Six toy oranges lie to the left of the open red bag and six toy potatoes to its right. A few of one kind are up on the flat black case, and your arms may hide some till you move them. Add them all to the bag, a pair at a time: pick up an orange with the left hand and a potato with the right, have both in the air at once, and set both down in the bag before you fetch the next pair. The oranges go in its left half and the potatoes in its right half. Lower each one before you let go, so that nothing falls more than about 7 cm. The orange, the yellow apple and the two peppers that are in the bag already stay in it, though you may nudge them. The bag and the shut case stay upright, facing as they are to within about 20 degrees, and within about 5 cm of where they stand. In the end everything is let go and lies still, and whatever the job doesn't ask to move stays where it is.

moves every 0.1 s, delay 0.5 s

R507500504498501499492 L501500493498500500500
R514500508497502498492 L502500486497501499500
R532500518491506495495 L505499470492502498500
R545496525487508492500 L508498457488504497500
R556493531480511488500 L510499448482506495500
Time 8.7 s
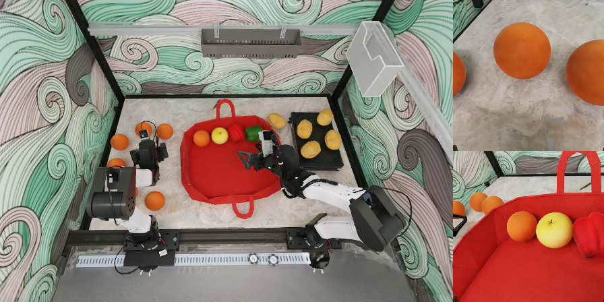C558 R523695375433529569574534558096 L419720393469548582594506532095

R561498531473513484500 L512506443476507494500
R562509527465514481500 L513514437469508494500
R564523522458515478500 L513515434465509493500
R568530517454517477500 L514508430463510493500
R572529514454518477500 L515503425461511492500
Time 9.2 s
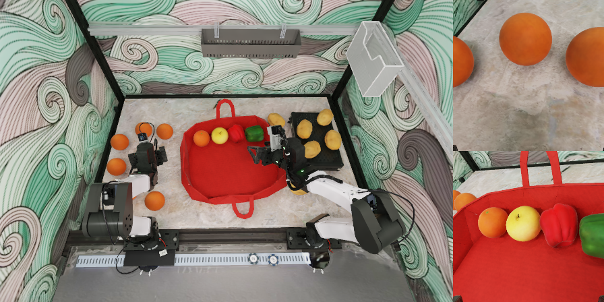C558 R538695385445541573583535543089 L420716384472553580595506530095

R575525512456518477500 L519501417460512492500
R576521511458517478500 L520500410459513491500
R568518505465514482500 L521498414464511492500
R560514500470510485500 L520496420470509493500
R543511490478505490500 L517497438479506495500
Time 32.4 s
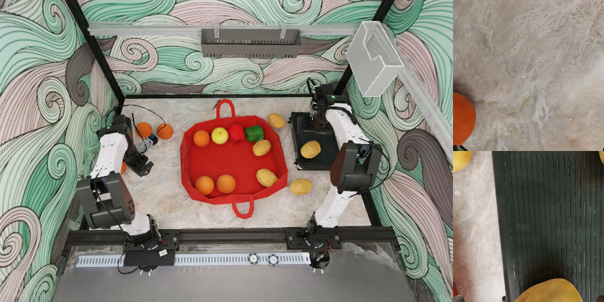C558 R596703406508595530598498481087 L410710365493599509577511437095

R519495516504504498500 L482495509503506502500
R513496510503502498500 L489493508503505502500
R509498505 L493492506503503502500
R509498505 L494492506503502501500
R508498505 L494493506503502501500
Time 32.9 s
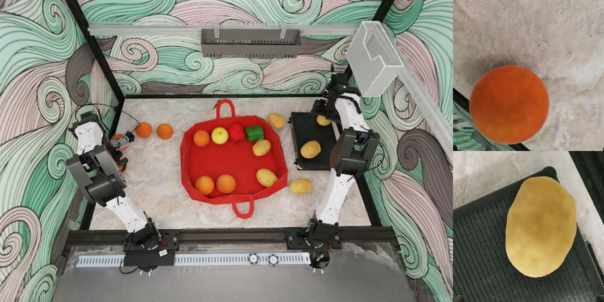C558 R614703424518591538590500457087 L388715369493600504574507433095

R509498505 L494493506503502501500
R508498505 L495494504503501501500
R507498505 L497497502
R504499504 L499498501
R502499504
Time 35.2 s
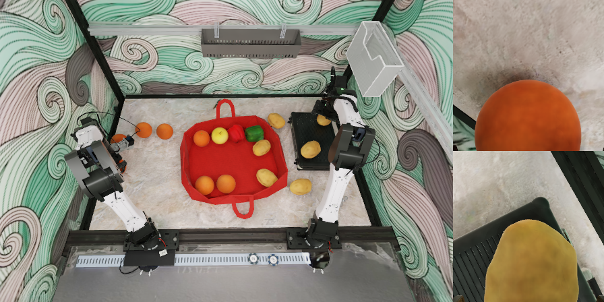C558 R619715432521590538588499453087 L385726372494600505572508431095

R499507497499502501460 L504512493498498498460
R499507497499502501460 L504512493497498498460
R499507497499502501460 L504512493497499498460
R499499497 L504504493497499498490
R499492496 L504497493497499498490
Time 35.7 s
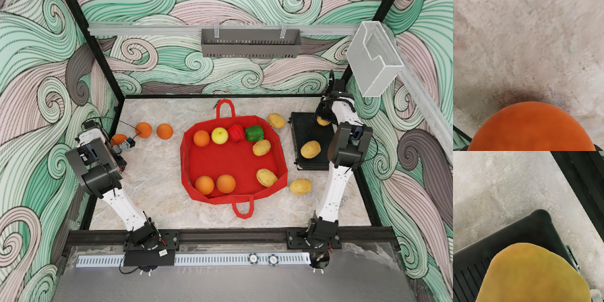C558 R621718434522589539588499452059 L383730374492599508572511431073

R489478492 L515481493498498498490
R480464489 L524465494498498498490
R461458483499497500490 L546453493500493496490
R440453478500494500490 L562443498504489496490
R424452473501490501490 L574444498507482494490
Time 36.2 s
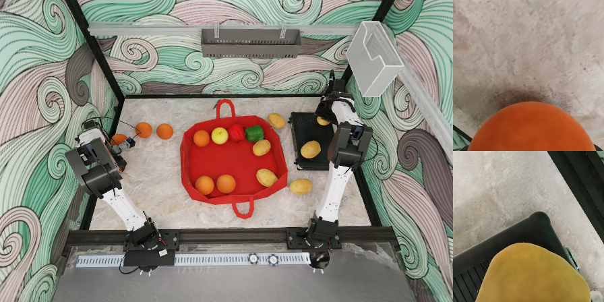C558 R621718435522589540587500451059 L383730374492599508572511432073

R420455469502488501490 L578452495507476492490
R423464467502488501490 L579463490506470489490
R427473466500488501490 L579470488506466488490
R437479470500489501490 L571476488505467488490
R445481473500490501490 L561478490506468489490
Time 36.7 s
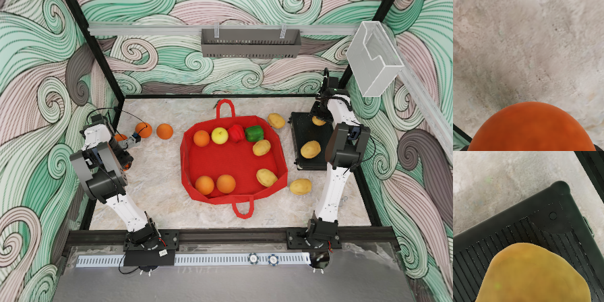C558 R606711429520591536589499455059 L399717375495599510577511437073

R462483478501493501490 L541484493505473492490
R475483483501495500490 L527489494503478494490
R488483488502498500490 L513492496502485497490
R495483491 L505494497502491499490
R498483491 L501494497502495500490
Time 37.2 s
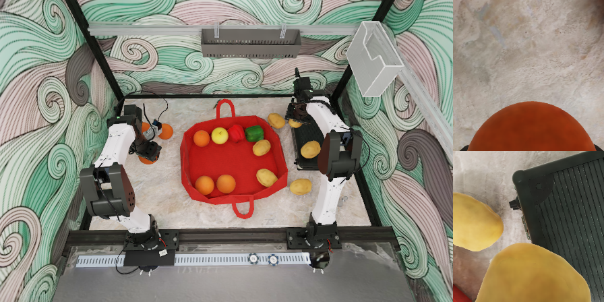C558 R576705419511592539596500472059 L431705374502598519593505463073

R498482492 L500494498502497501490
R498482492 L500493498502499501490
R498482492 L500493498
R498484494 L500494498
R499491496 L500495498
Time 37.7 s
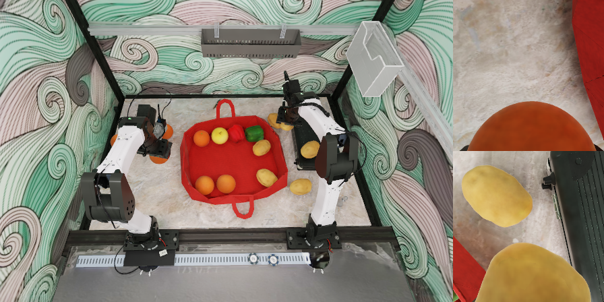C558 R570706417510592538597500475058 L438704373504598520598500481073

R500499498 L499498499
R500504499
R500504500
R500504500
R500503501
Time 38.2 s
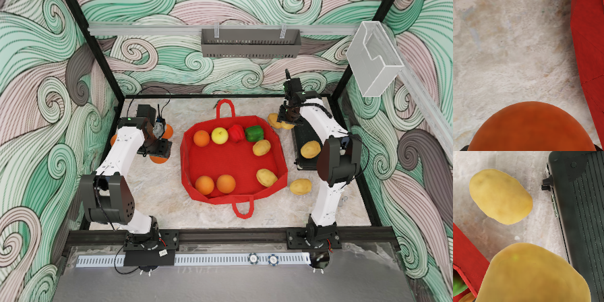C558 R570700415509591541597501476058 L438702373504597523598500481073

R500503501
R500503501
R500503501
R500502501
R500502501
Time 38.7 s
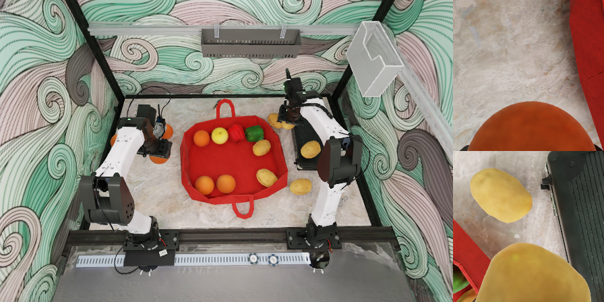C558 R570700415510591540597500476058 L438702372504597522598500481073

R500502501
R500502501
R500502501
R500502501
R500502501
R500502501
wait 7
R492500498501499501490 L506497500501499500490
R484500495502498501490 L513494500501497499490
R463501488509494504490 L532492499502492498490
R445499482516491507490 L548491498503486496490
R430494478520487508490 L562499497504477494490
R422484485523485509490 L566507498505469492490
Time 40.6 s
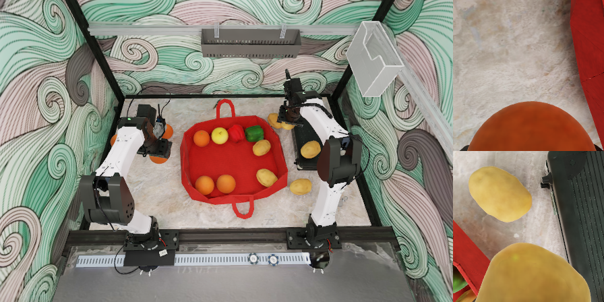C558 R569702415510591540597500476058 L439702373504597522598501481073

R422487491510485506490 L564520501507464491490
R425498489495486500490 L561531504508462491490
R435515489488490497490 L547544505507465492490
R446534482484492496490 L537551506506470494490
R470548477486496496490 L520551508506478495490
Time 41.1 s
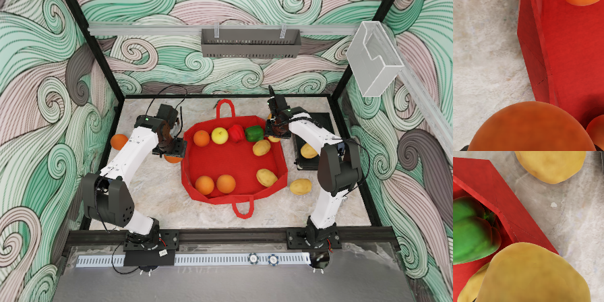C558 R549710403500589546600504493058 L459700371505597525599497490073

R485548482491500498490 L510547510506485497490
R494538492497502501490 L502539509506490497490
R497532498 L501532508505494498490
R495522502 L501523506504496499490
R494514504502501503490 L500518504504497500490
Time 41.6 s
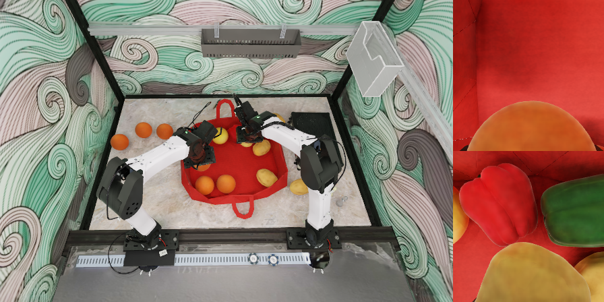C558 R522719399494592538599502510058 L480717370502595530597491521073

R494505504501500503517 L498512502503498500514
R496501502501500502517 L496509500502498501512
R497500500500500501515 L496507499501498501510
R498501499 L495507498
R498501498 L495507497
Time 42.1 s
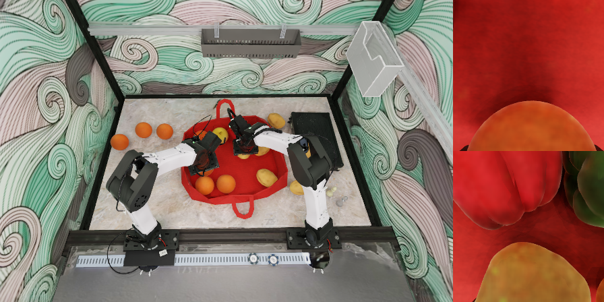C558 R522732396496594534600501509058 L482728372503594533595488527073

R498501498 L495508496
R498501498 L495507496
R499501498 L496505497
L498502499
hold
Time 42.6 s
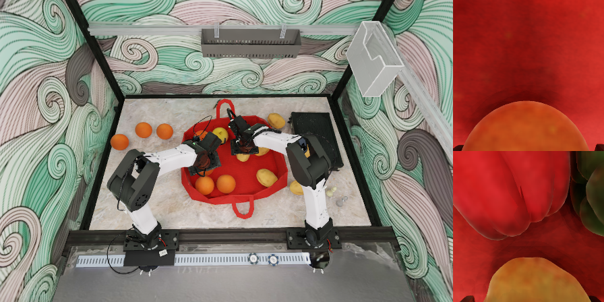C558 R521732397495593536600502509073 L482728373504594535595486528084

hold
hold
hold
R500492500 L499493499
R500485500 L499486499
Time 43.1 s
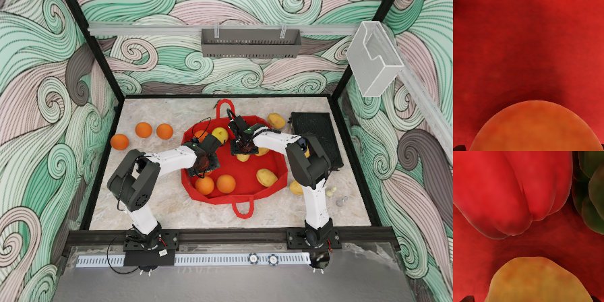C558 R521732397495593536600502509073 L481730373502594535595487529084

R504466500 L497464498
R507448501 L496442499
R526437497500507502500 L490425508501498499500
R544430494499513502500 L481422513500496500500
R565435491497523502515 L463441523495494503512
R577444490494530502515 L447459530491492505512
R582459485492536502509 L440481538488492505507
R583468481490539502500 L441496541486493505500
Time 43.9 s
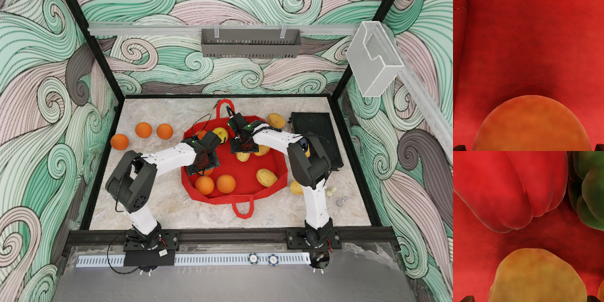C558 R521725396496594533600502509073 L481719373502594535595487529084

R582473479490540502500 L446507542486494503500
R582474479490540503500 L449509544487494502500
R581476479492537503500 L451512545489494501500
R580477478493534503500 L452514545490495500500
R569479479495526502500 L458515538492497500500
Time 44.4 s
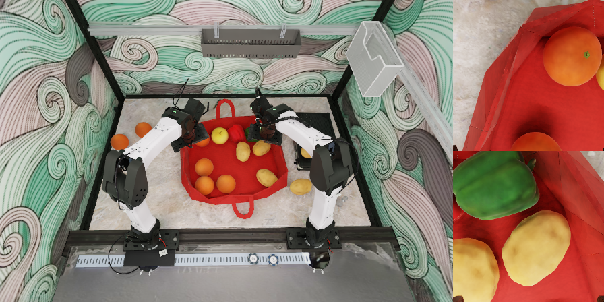C558 R549708395505596526596503472088 L462703391493595532589492546095

R559481481497518501500 L464515531493499499500
R540483486499509501500 L476510519495501498500
R527484489501503500500 L485505511496503498500
R514485492 L493500503497503498500
R508485494502498500500 L498496500498503497500
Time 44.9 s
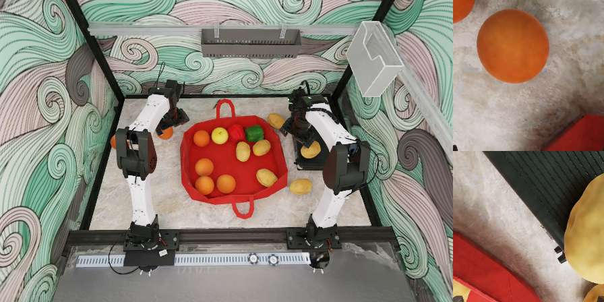C558 R584704389512599508569498427088 L439712415485597519581502558095

R505486494 L500496498499502497500
R504487494 L500496498499502497500
R504486495 L500496499499502497500
R504486495 L499496498499502497500
R504488496 L499496499
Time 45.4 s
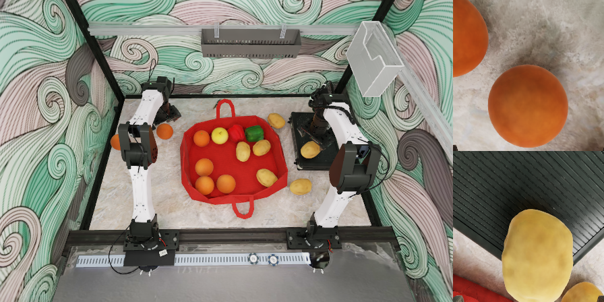C558 R592703388512599506564498423088 L434715419484597515581504558095

R503491498 L499496500
R502496499 L500496500
L501498500
hold
hold
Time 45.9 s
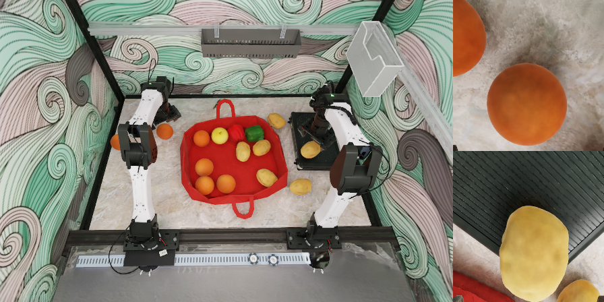C558 R592700387511599507565498424088 L434715419486598515582503557095

hold
hold
hold
R501509501 L499508501
R501517501 L498516502
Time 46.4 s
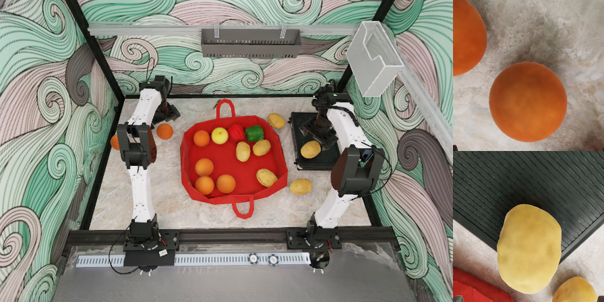C558 R593700386511599508565499424088 L433714419487598515582502557095

R502534502500501499500 L496532504
R503548503 L494545507
R504548506 L492547511
R506541511504500499500 L492544514
R505530513505500499500 L494534513
R504524512504500499500 L497524511
R502518508502500499460 L499514508503500500460
R501515505500500499460 L499510506502500500460
R501513502499500499460 L499509503501500500460
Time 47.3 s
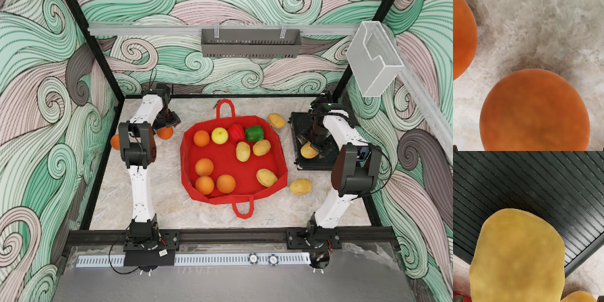C558 R594713384511599505564497424088 L432727419487598512582504557095

R501513499497500499460 L499509502500500500460
R501513499497500499460 L499509502500500500460
R501513499497500499460 L499509501500500500460
R501508499 L499500501
R501502499 L499490500
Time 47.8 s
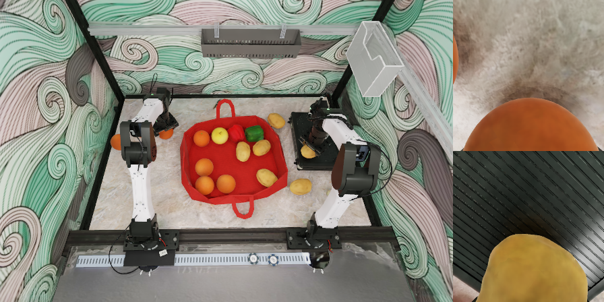C558 R594716387512599511564501423058 L431731421487598515582502557072

R499488499 L502465498499499500490
R496475499498499500490 L506440495499498499490
R482465497500499501490 L522423485502496496490
R469461494502499501490 L538420470504493493490
R451466490503498503490 L556434450504490489490
R442467488504498504490 L570438443507489487490
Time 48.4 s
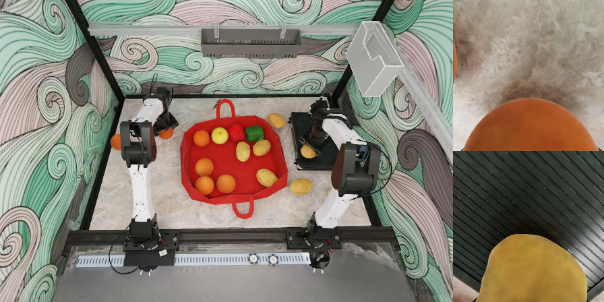C558 R594716387512599510564500423058 L431730421487598514582503557072

R447471489506500504490 L570451446506488486490
R455476491506501505490 L563463455505487487490
R468482493505502504490 L544476470503487490490
R478486495504503504490 L530485478500488492490
R487487497504503503490 L515485488501491495490
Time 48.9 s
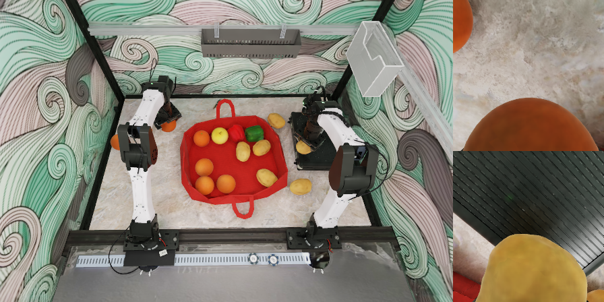C558 R582707387510599511569501427058 L445709413493598518579495561072

R492487498503503503490 L506484492502493497490
R494487498503502503490 L502484493502495498490
R494487498503501502490 L500484493502497498490
R494487498503501502490 L500484493502498499490
R495487498503501502490 L500484493502498499490
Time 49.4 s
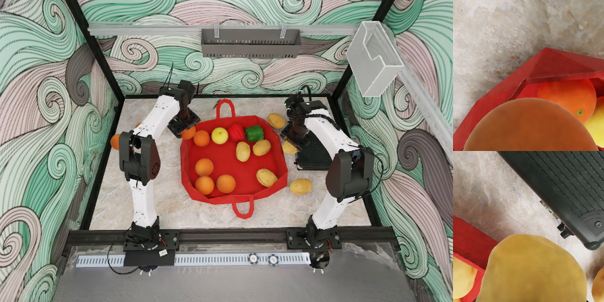C558 R570704385508599514569504428058 L463703402501598519572487568072

R495488499503501502490 L500484494
R497491500503500502490 L501488495
R498496500 L501494497
L502498499
R500502500 L501500501
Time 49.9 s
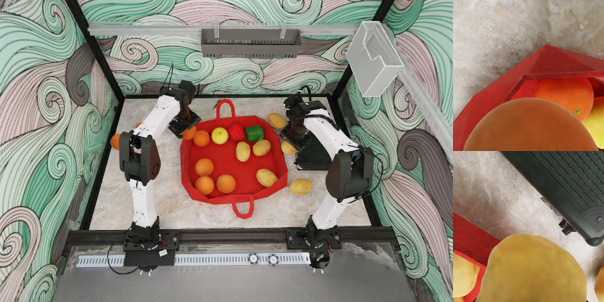C558 R570703385507599514568505427058 L463702401501598519570485570072

R500502500
R500502500 L500500503
R500502500 L500500503
R500502500 L500499503
R500502500 L500500502
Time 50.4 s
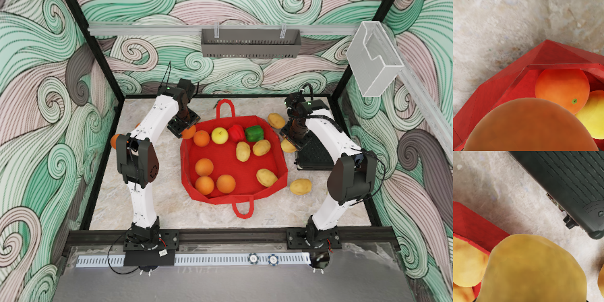C558 R569700385505598517568509427058 L464699399502598520569485571072

R500502500 L500500502
R500502500
R500502500
hold
R500502500
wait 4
L499502501
R495501499 L507502495499500500490
R489501498 L514503490497499500490
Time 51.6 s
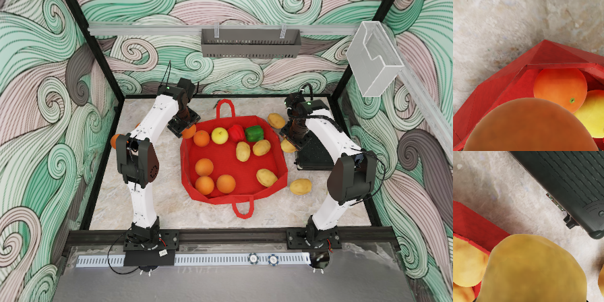C558 R569700385505598517568509427058 L464699400502598520569484571072

R474505497501500502490 L534508475491496499490
R463509496502500503490 L550512462485494499490
R454519496503501505490 L561522451478490499490
R450526497504502507490 L564530444473487498490
R460535500504503507490 L558540443471485498490
R469540504505504507490 L552544444472485499490
R483540508504504505490 L538548456479487499490
R490538510504504504490 L527550467486490499490
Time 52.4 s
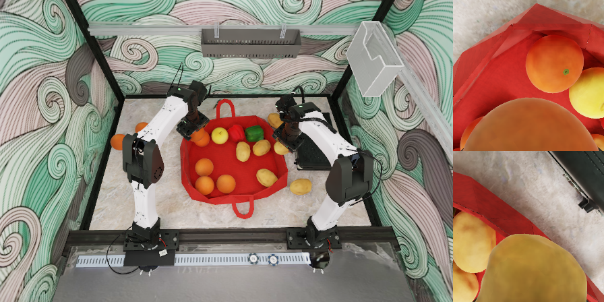C558 R558703382503598518572511431058 L479700393503599514569488572072

R493531512503503503490 L513548479492492499490
R495526510503503503490 L506546489495494499490
R495518509503502503490 L503536496497495499490
R497514507502502502490 L502527497497497499490
R497508506501502501518 L501518496497497499514
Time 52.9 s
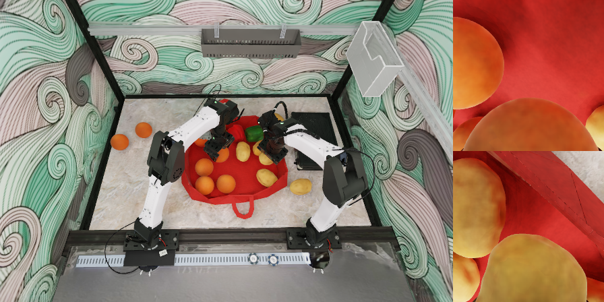C558 R547718379498598520571515431058 L500717376504599488561507579072

R498505505501502501518 L499512494496498500513
R499505503500502500516 L497510492495498501511
R500504502 L496510490494498501500
R501505501 L496510490494498501500
R501505500 L496510490494498501500
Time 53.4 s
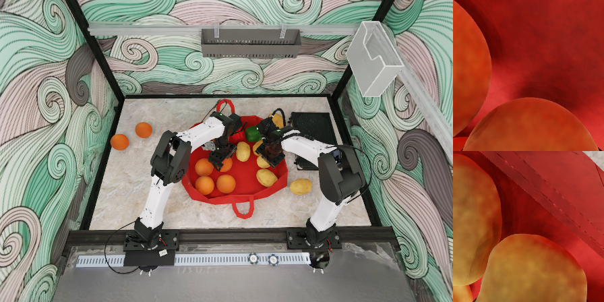C558 R546725381496597523570519431058 L502727376505599488558507581073

R501504500 L496509491495499501500
R501503500 L496506493496499501500
L497502496
L498500498
L498500499
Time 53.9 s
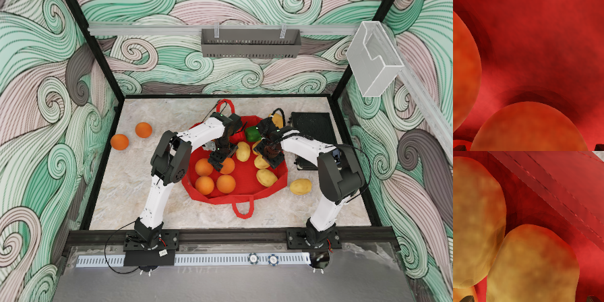C558 R546725382496597523569519431074 L502729375505599487558507581084

L498500499
L498500500
L498500500
hold
hold
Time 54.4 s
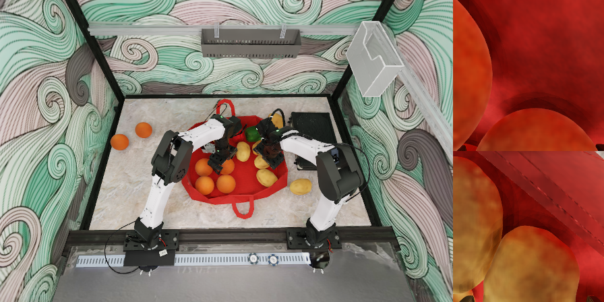C558 R546726382496597523569519430074 L501730374505599484557510582084

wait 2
R501497500 L500492499
R501493500 L500484500
R502484498 L496465503
R503475498 L494448508
R504460496500501501500 L473444515
R506446496501502502500 L452447517
R513441490500507502500 L432457519503504500500
R519443483498511503500 L425459523507507499500
R528456474494515503514 L424464526517513500512
R534466468492517503514 L424472527524519501512
